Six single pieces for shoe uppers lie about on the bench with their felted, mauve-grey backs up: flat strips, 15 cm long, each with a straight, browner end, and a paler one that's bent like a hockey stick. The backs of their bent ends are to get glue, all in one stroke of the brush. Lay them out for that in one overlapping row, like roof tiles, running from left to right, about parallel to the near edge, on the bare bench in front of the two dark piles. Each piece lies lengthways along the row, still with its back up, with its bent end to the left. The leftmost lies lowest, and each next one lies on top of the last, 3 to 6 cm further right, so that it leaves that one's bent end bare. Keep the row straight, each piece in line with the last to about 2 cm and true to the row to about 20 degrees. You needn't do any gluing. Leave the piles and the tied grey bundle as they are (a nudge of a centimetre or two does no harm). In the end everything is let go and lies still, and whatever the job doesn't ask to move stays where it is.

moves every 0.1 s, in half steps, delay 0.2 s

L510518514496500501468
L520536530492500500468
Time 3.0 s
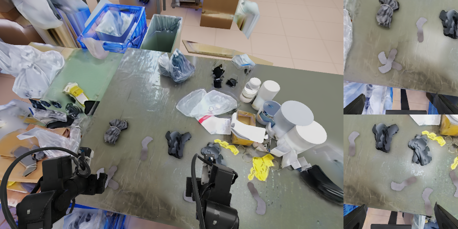C557 R528665284505586550600498494092 L427667291503587549600499494092

L534570556485498499485
L540592575480494501500
L549610583474492502500
L549616587472488503500
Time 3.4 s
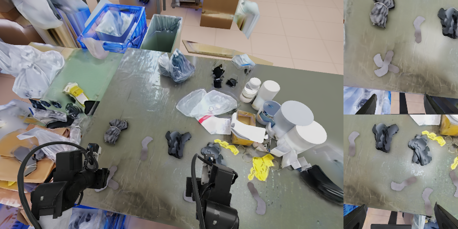C557 R528665284505586550600498494092 L433676299506590544600498492061

L550618589472488503500
L550616591474488504500
L552604597478488503500
L556592604484490504500
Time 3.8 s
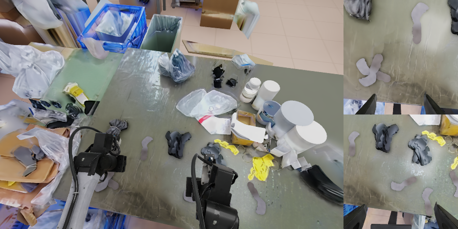C557 R528665284505586550600498494092 L443699313504597524600497494061

L557590608486490503500
L558594607484490504500
L554596596484492504500
L548596587486492503500
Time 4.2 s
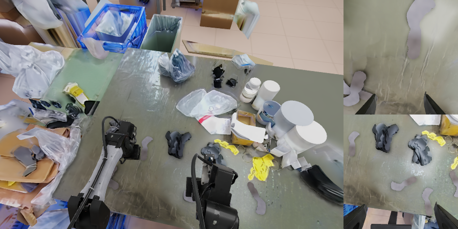C557 R528665284505586550600498494092 L453718330502599512600498498061

L533578560492494502500
L522564540
L511528522
L509504519
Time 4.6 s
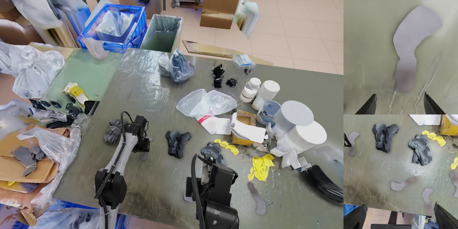C557 R528665284505586550600498494092 L458735338500600501600500501061

L508496515
L508496515
L508496515
L508496515
L507498511
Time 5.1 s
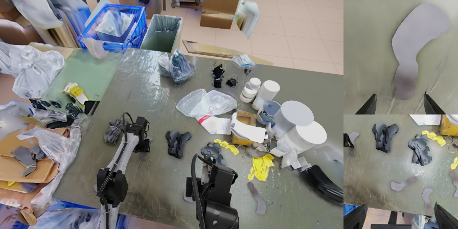C557 R528665284505586550600498494092 L458735339500600502600500502061

L505502505
L502504501
hold
hold
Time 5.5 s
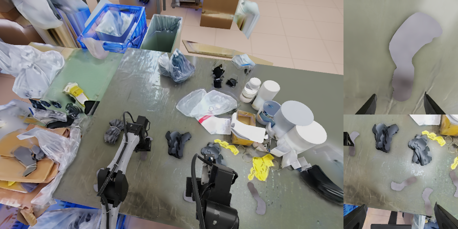C557 R528665284505586550600498494092 L459735341500600504600499501061

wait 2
L505506511504500499500
L511514522508500498500
L510524516
L508532506
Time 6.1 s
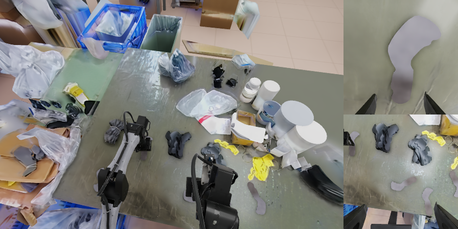C557 R528665284505586550600498494092 L460736343501600507600499502061

L503536495
L497544488494500501500
L495538481490500502500
L495528481490500502500
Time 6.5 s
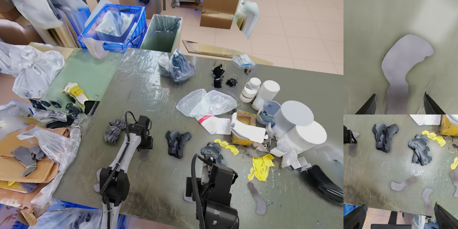C557 R528665284505586550600498494092 L462739346502599511600498501061

L495520481492500502500
L496516482492500502500
L496516482492500502500
L496514482492500502500
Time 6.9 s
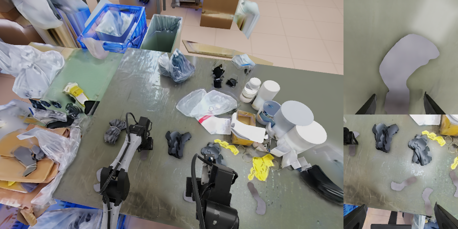C557 R528665284505586550600498494092 L461741346502599510600498501061

L496512484492500502500
L497508488
L498508490
L498506492
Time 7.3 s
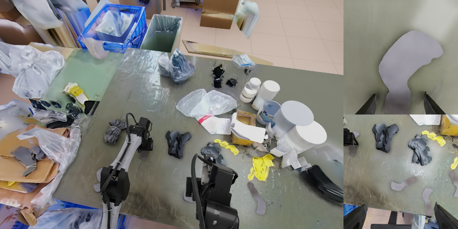C557 R528665284505586550600498494092 L461742345501600509600499501061

L498506492
L498506492
L498506492
L499508494498500500481
L499508494498500500481
L505506495497500497477
L509504494497502495485
L509504496499502494491
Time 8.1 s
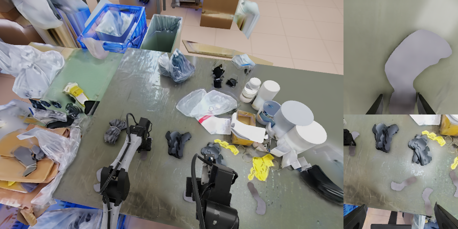C557 R528665284505586550600498494092 L460742345498600509600502502037

L509504496499500494492
L509504496497502495492
L509504494497502495490
L510504498499500494490
L509504496499500494490
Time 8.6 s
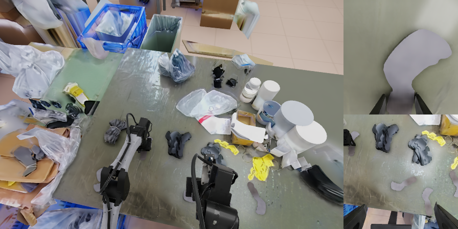C557 R528665284505586550600498494092 L460742345498600509600502502037

L509504496499502494490
L509504496497502495490
L505478497499500496490
L502452501502500500490
L522430480503472497490
L545414467511442493490
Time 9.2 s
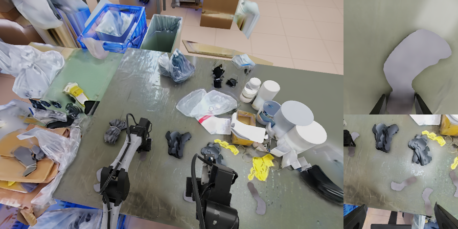C557 R528665284505586550600498494092 L459742341497600504600503502037

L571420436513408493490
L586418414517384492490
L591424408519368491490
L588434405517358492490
